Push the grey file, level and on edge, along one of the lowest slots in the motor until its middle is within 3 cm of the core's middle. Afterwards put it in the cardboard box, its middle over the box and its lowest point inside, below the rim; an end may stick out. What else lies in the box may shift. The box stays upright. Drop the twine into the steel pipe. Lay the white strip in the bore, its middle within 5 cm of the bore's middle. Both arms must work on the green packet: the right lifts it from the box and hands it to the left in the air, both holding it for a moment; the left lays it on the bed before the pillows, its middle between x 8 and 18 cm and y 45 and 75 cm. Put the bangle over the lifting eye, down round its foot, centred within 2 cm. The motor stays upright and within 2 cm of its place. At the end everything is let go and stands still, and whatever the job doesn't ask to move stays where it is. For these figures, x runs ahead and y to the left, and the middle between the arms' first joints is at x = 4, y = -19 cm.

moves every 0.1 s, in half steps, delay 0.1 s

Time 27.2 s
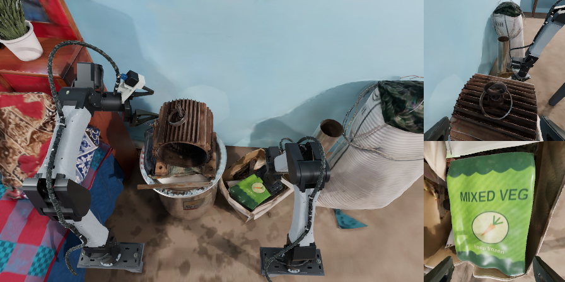C559 R571783359497599511557510419083 L465659376590536524525502403092

R499530467480506498500 L494508499491504496500
R501526469482504496500 L498512502491504496500
R501526469482502496500 L498510502491502496500
R501526467482502496500 L498510502491502494500
R501526467482502496500 L498510502491502494500
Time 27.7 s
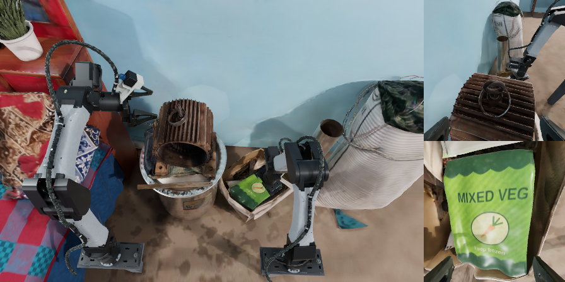C559 R571784359497600509556509418083 L465659375590536523524502403092

R500522471486500497500 L497510503493502496500
R502512480490500498500 L500508502493502496500
R504504493
R504500499 L500496498
R504500501 L498494498
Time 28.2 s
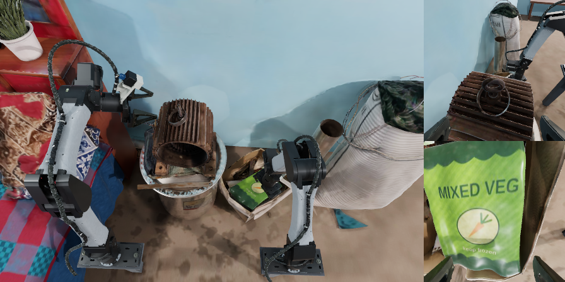C559 R570786355497600503556504417083 L465661376591535521523496403092

L498494500
hold
hold
hold
hold
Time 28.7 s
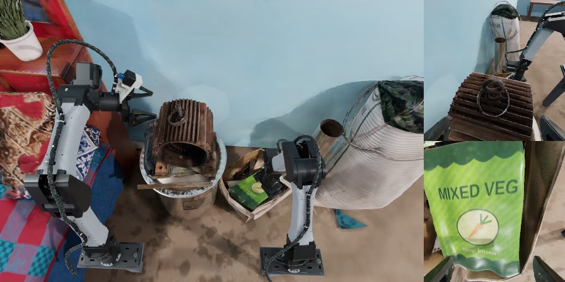C559 R571787355498600502556503417083 L464660376591535521523497403092

hold
R500512500
R500524502504500501500
R498542502
R497550505507500504500
R498544508507500504500
R498532510507500504500
R495520513507500504500
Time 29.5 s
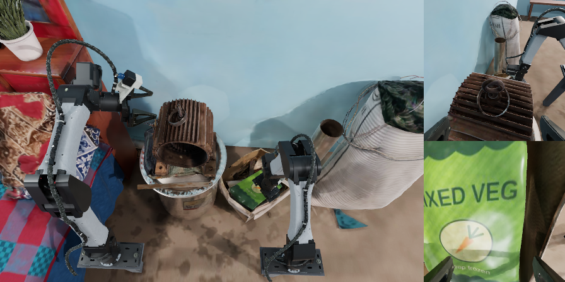C559 R571795353498600502556503417083 L464660376591535521523497403092

R495514513505500503500
R493516513
R493518513
R487514520
R484510525
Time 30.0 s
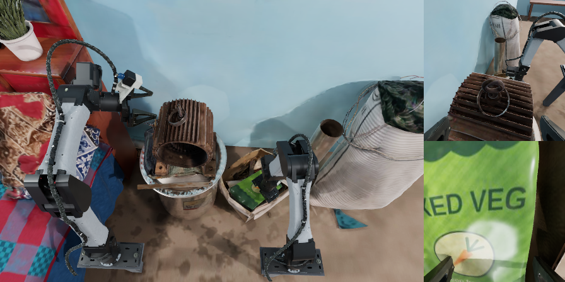C559 R570799355498600504556504417083 L464660376591535521523497403092

R479512532
R473512531
R469512530
R467514528
R471510522
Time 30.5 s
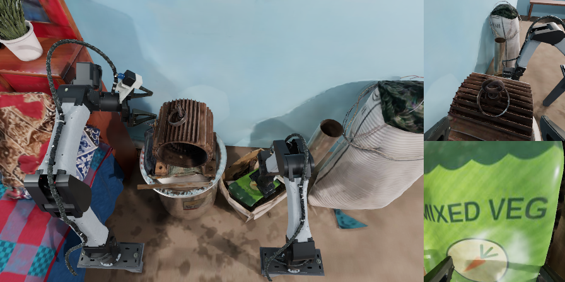C559 R567800363498600506556506417083 L464660376591535521523497403092

R474504517
R489484495503500505500
R497466485510498508500
R507454469525498518470
R516442465535498526470
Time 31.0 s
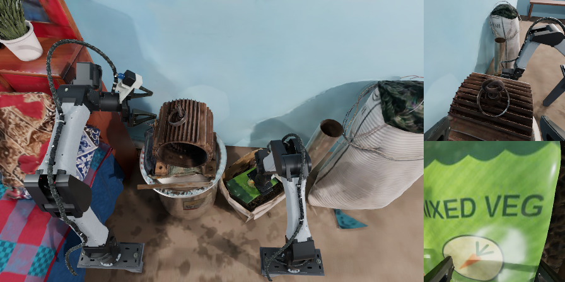C559 R566799359496600506555507417070 L464660376591535521523497403092

R518440484546498531484
R512444509551496530500
R501446531554492526500
R493452541545490518500
R498448526547490521500
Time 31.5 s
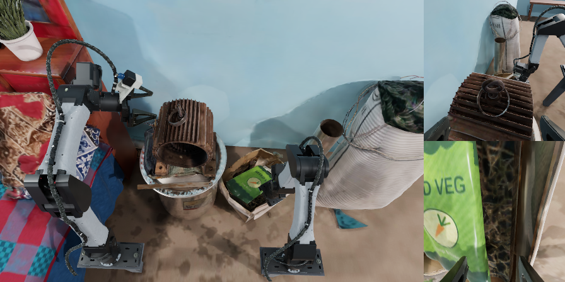C559 R572794349484596523550528418054 L464660376591535521523497403092

R508442512552492526500
R508446512544494522500
R500454527536492514500
R487460548531488509500
R484464546527488506500
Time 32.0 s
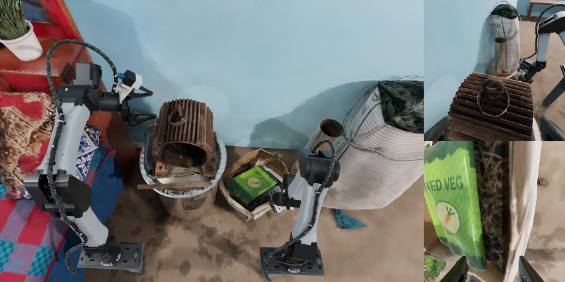C559 R574791347476590537546544423054 L464660376591535521523497403092

R486470534520490504500
R487472530518492504500
R489476522514494503500
R491484512510496502500
R495494503
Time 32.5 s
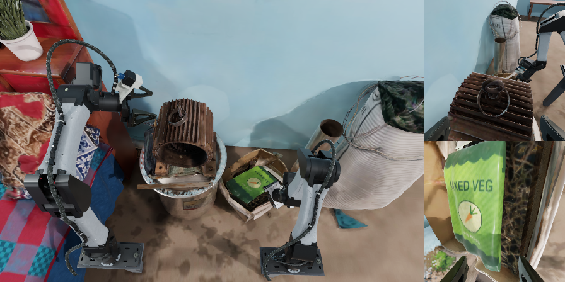C559 R573787351473586543547551428054 L464660376591535521523497403092

hold
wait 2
R501502496
R501502496
hold
hold
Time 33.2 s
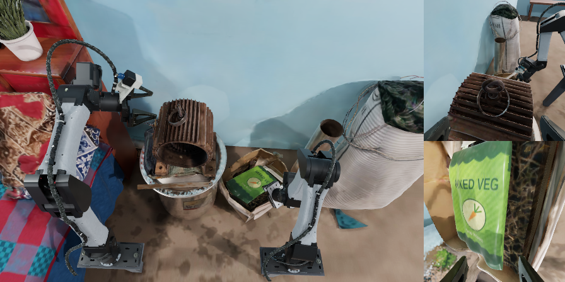C559 R572787351472586544548552429054 L464660376591535521523497403092

hold
R499512504
R496520509
R490540518
R486560526
R489562524
R491552521
R496534520502506500500
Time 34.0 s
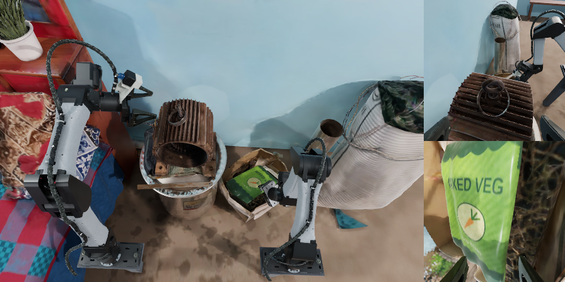C559 R569795355470585543549552430054 L464660376591535521523497403092

R498524518503506503500
R499518514505506503500
R497516514505504505500
R495514513507504506500
R491514514507504508500
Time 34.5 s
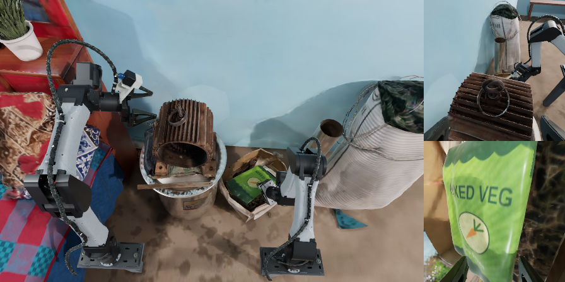C559 R568797359470583547547556432054 L464660376591535521523497403092

R489512514508502508500
R487512513508502508500
R489510514508502508500
R488510516508502510500
R487508522510502510500
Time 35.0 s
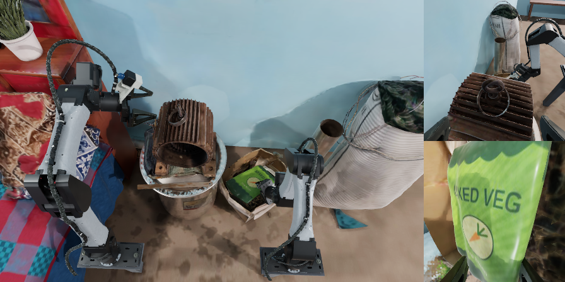C559 R567798360468580551545560434054 L464660376591535521523497403092

R484508525512500511500
R484506527516500512500
R483502531518500512500
R480500534520500513500
R478502536520498513500
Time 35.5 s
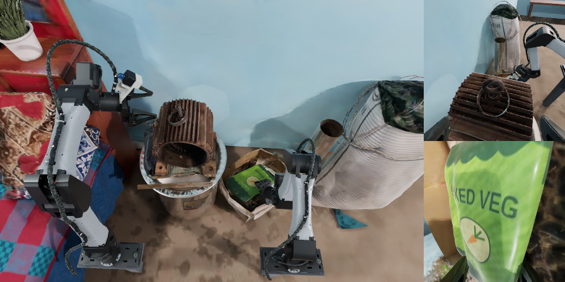C559 R566799362466577555542564436054 L464660376591535521523497403092

R477502538522498513500
R478504536520498513500
R484498527520500513500
R482494527523500515500
R480486524526498520500
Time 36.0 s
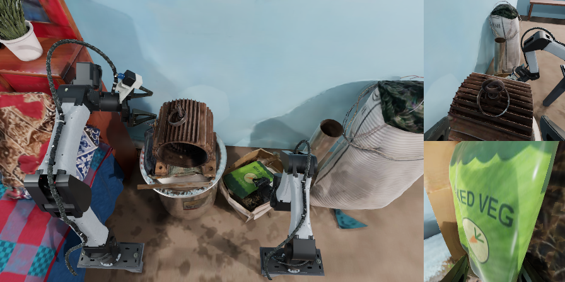C559 R564800367463569562538573443054 L464660376591535521523497403092

R479478520530496523500
R479476520528496523500
R481474522526496520500
R479478530523496515500
R478482534518496512500
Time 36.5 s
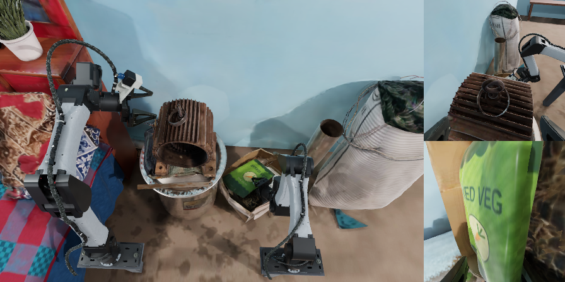C559 R562800369458559569531581450054 L464660376591535521523497403092

R480486533514496509500
R480490524513496507500
R485494513509496506460
R491500504505498505460
R493500503505498505473
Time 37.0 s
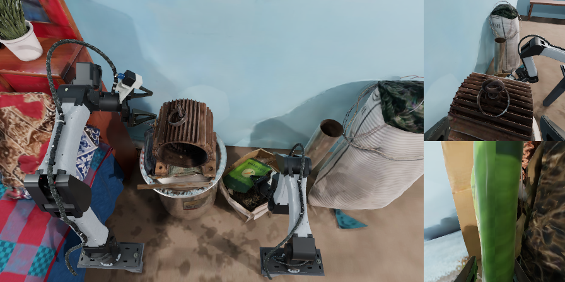C559 R560798373455555571530584454023 L464660376591535521523497403092

R493500503505498503485
R493500503505498503487
R493500503505498503487
R495500503503498503487
R496492501 L500502498497498503469
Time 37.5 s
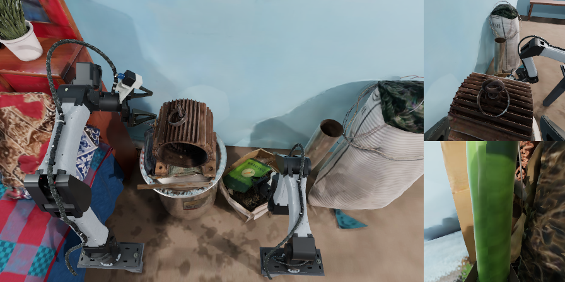C559 R559799373455553572529585455021 L464660376591535521523497403092

R496484501 L501502496494496507469
R498468500 L502504492487490512483
R498452498 L503502488482486516500
R503426497 L506504481475480519500
R510408500508498502490 L512500474471474522500
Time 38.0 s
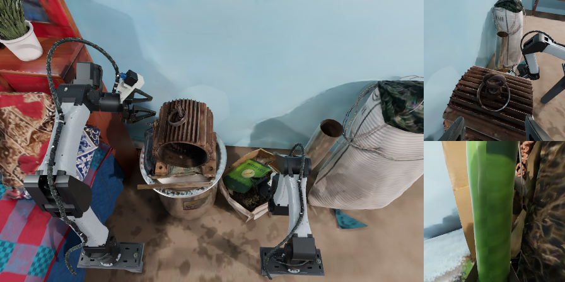C559 R559796371455554570529584454021 L464662375587543523529491405062

R519396498510498502490 L515498469471468520500
R526396492512498503490 L520494467474462517500
R526418492510500500490 L512494474481468512500
R529422488510500500490 L515500479484464507500
R531420482510498500490 L519506488485462503500
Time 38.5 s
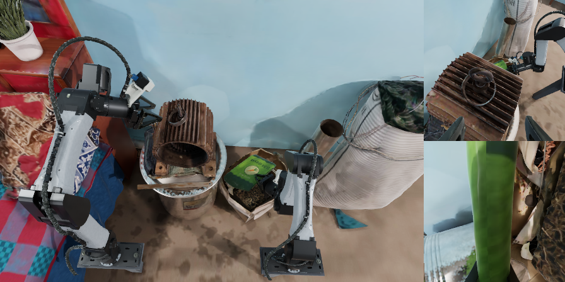C559 R562779367453551572527586457021 L468662368577556530548480414062

R531418482512498501490 L523508489486462499500
R533410481514498501490 L529496488491462494500
R528412475514498501490 L529490488496460491500
R524416475512498503490 L529488490496460489500
R522412474512496503490 L533484491499460485500
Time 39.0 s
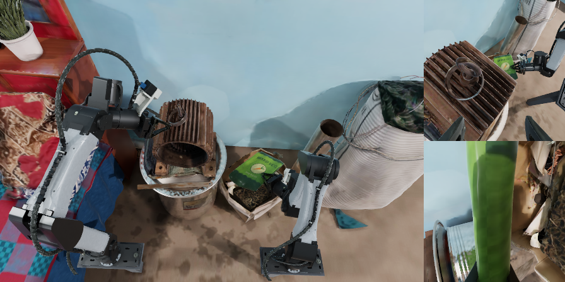C559 R567765363452546575524589461021 L474665361572559537561472426062

R521412472512496503490 L535484491500458482500
R517418469510496502490 L532486493500460480500
R512418466509496504490 L533482491499460475500
R509420461507496504490 L532478493502460472500
R507428461507496506490 L532480493502462472500
